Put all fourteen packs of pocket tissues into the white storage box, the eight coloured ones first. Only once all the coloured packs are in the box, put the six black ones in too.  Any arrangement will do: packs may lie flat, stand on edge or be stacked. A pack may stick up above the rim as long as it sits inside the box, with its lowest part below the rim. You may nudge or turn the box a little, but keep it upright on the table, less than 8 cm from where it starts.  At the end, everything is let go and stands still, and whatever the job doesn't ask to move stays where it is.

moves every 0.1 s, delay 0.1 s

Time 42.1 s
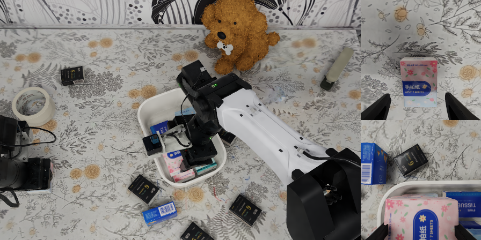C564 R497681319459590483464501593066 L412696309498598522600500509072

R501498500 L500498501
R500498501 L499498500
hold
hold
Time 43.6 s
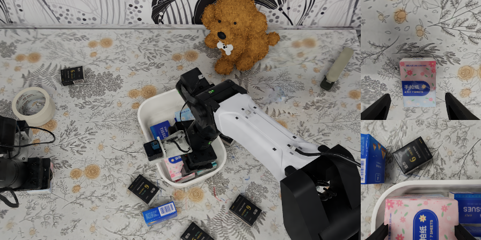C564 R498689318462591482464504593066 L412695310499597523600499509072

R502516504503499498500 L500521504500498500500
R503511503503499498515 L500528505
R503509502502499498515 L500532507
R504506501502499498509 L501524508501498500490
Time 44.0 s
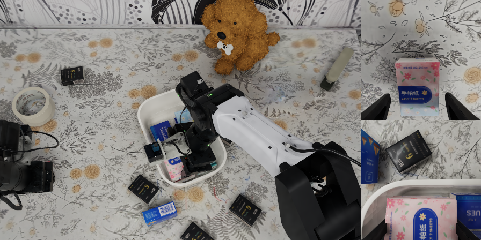C564 R497691319461591483463502593080 L412702309499598521600499509072

R504503500 L501516510502498500490
R504494500 L501508510503499500461
R504486500 L501505507502499500467
R504468500 L501501503500499501483
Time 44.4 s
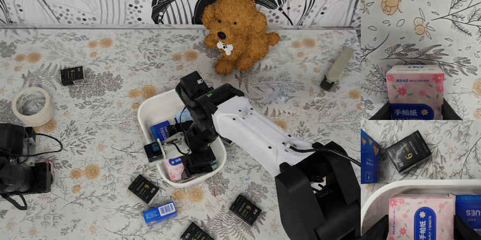C564 R497690319461591483463502593080 L412705311499597523600499510045

R504452500 L501497501499499501487
R504448492501506496500 L501489501499499501487
R505450484500514494500 L500482501499499501487
R504461471499530491500 L507469505
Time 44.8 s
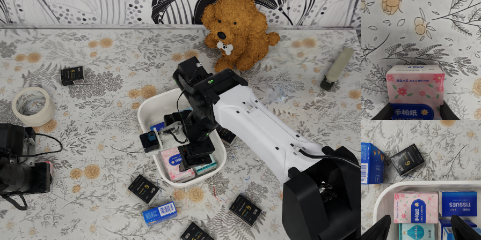C564 R496677319462591485466501594080 L412704310499598521599499510044

R501470467500543489500 L514460511501501501490
R500483466500555489500 L534456516
R498491472502562491500 L551458518499500502490
R497499480505568495500 L564464519497496502490
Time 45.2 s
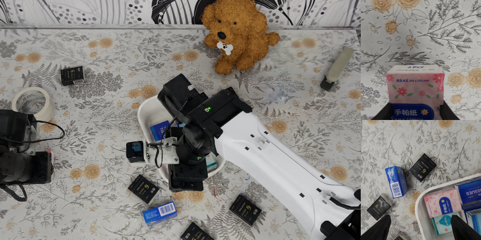C564 R495670305468595494499506600080 L419692314499597525600499507044

R496502484508571499500 L566471520496491502490
R494505486510572504506 L565481520495486502490
R492505488513572508506 L565484520495483502490
R492510492514567511507 L566487521496480502490
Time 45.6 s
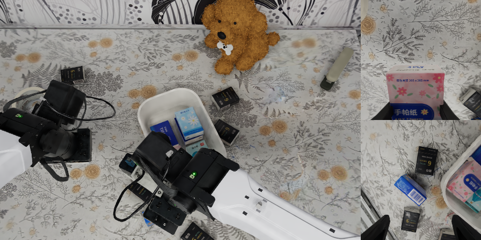C564 R493673291479597512554501584084 L443682322500597525600499507044

R492512495515562513500 L566488522497478502490
R494516502514549513500 L564494520498477502490
R494517507513538512500 L562499519498476502490
R495515514511526510500 L553506515497478502490
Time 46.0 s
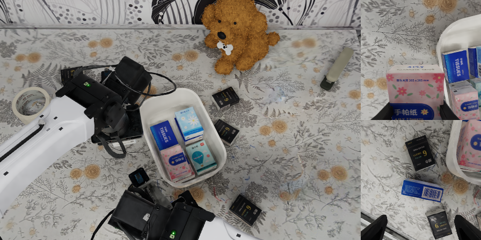C564 R491680282486594531589498545089 L471677332498597524597496524044

R496513516510517507500 L546511512497481503490
R497510515509511505500 L531517507497486504490
R498507513508507503500 L522521503497490505490
R498504512507505502500 L511521499497493505490
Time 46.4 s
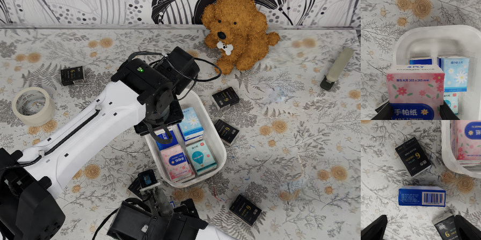C564 R490684283486593535594501535089 L486679337497597523593494536044

R499503511507504501500 L506519499498496505490
R501502510506503501500 L503516498499497504490
R502501510506503501500 L502513499500498504490
R502501509506503501500 L503511499500499504490
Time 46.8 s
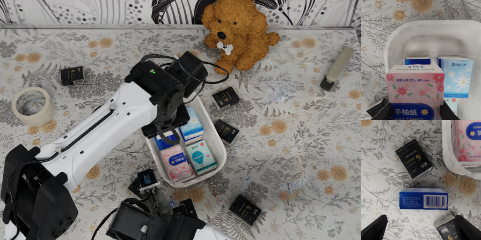C564 R489685283485592536594502534089 L487683337495598521592496539044

R502501509506503500500 L502512498499499504490
R502500508505503500500 L501512498499499504490
R501499507504502501500 L502511498499499504490
R501500504 L502511498499500504490
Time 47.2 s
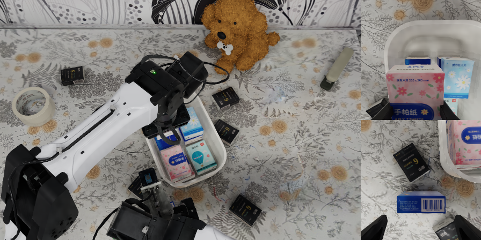C564 R490685285486590540595500532089 L487683337495598521592496540044

L502511498499500504490
R500498501 L502509499
R500498500 L501503500
L500498501
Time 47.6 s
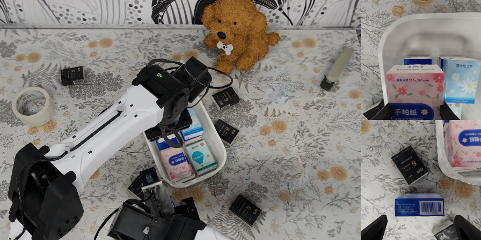C564 R490686285486590541595500531089 L488687336492598520592499539044

L499496501
L499498500
hold
hold
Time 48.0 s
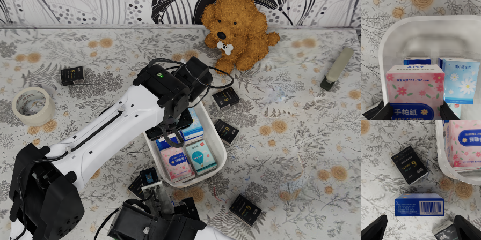C564 R490686285486590541595500531089 L488686337492597521592499540044

hold
hold
R501495500 L501516499501501504490
R502491500 L501532498501503509490
R509485501500499499500 L501537497501503508490
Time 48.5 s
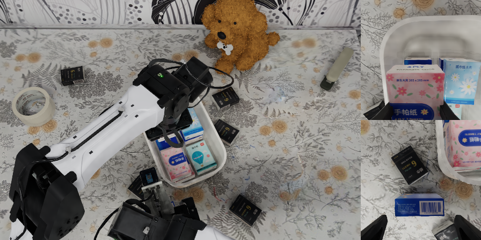C564 R490685285486590541595500531089 L488686337490597521592500540044

R515479501 L500538497499502506490
R526474503500497499500 L499526500500501503490
R536473504500495498500 L500515503
R545478502500494497500 L499509503
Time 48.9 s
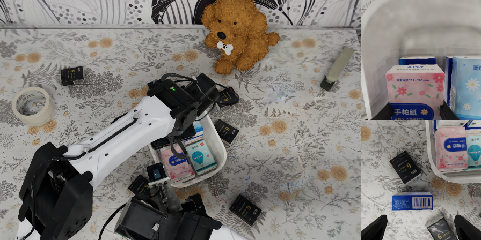C564 R495679287485589543595501531089 L489695335485597521593506537044

R549484500499493495500 L498509501
R546491499498494495500 L497508500499500501508
R542494499497494495500 L498508499
R536498498497495496500 L498508499499500501515
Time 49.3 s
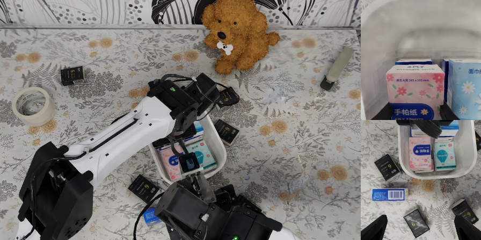C564 R509671289485588545595501531089 L489695336486596523593505537044

R532500497497495496500 L498507499499500501515
R525502496497496497500 L498504499499500501509
R521504496496496498500 L498501499
R515506496496497499500 L498491499
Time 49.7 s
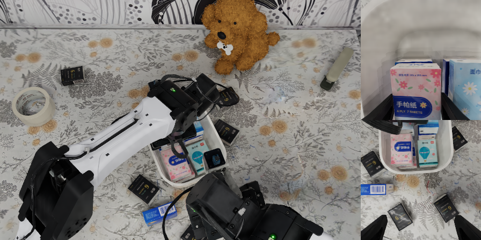C564 R520669289486589544595500531089 L489696336486596523593505537058

R512507496497497499500 L498481499
R507507496497497500500 L497461499
R504508496497497500500 L496445499500501500500
R501506497498497500500 L480442492499509501500
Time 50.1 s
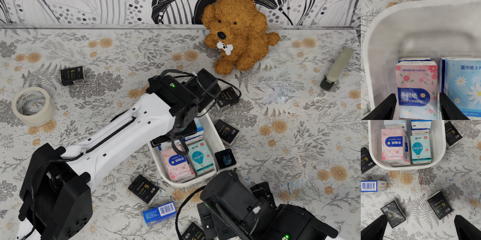C564 R524671289487589543595500530089 L490687337487596524593503537058

R499506497498497500500 L463448484496516502500
R497503498 L439458475495527502500
R497502499 L429456476498535498500
R497502499 L428464477502540493500
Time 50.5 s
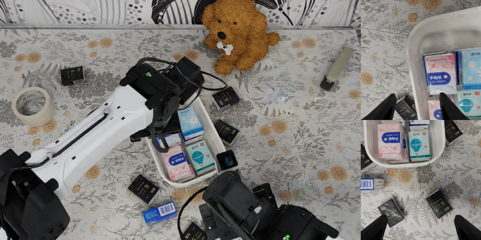C564 R525672288487590542595499531089 L472677329485597519597511519058

R497502499 L437474483505543490500
R497502499 L450488488507540490500
R497501500 L459497492507537491500
L472501496507529491500
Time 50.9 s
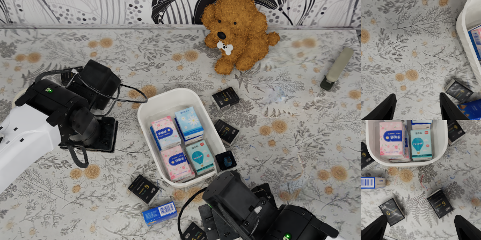C564 R524672288486590541595500532089 L450674322495598520599506491058

L479500498508523492500
L490498501508516492500
L496497503507510493500
L502495506507506493500
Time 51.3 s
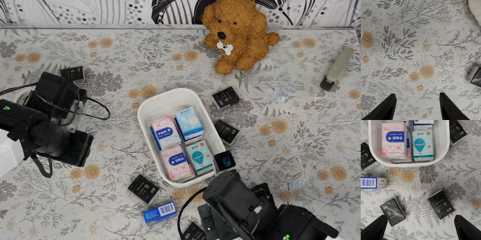C564 R524672288485590541594501533089 L439678319503598521596503473058

L504494506506504494500
L505492505506503494500
L505490505506502495500
L505489504505502495500
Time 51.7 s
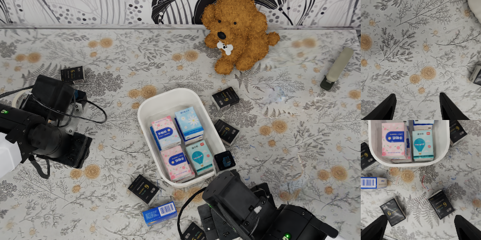C564 R524672288485590541594501533089 L439679320504597522596503471058

L504489504505502495500
L504488503505502495500
L504489503505501495500
L504490503504501496500
